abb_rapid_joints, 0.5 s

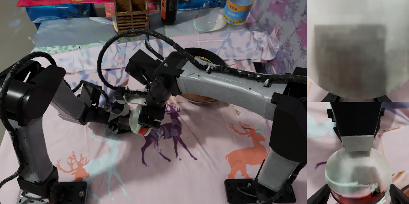R joints 54 106 84 -55 -5 -26, 223 21 117, 6 25 -97, 98 -17 2, 92. L joints -17 118 34 25 72 58, 229 69 18, -14 -95 -27, -99 14 1, 46. Camera -78 9 722, 49 -1 -87, -2 -100 0
T_ROB_R: MoveAbsJ [53.5,105.6,84.2,-54.7,-5.4,-25.8], vmax, fine, tool0;
T_ROB_R: g_MoveTo 91.9;
T_ROB_L: MoveAbsJ [-17.4,118.0,33.6,24.7,72.2,57.8], vmax, fine, tool0;
T_ROB_L: g_MoveTo 46.5;

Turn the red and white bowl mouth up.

T_ROB_R: MoveAbsJ [54.7,109.2,88.7,-56.2,-6.2,-24.8], vmax, fine, tool0;
T_ROB_R: g_MoveTo 89.3;
T_ROB_L: MoveAbsJ [-16.7,118.5,33.4,27.1,77.8,56.5], vmax, fine, tool0;
T_ROB_L: g_MoveTo 45.8;
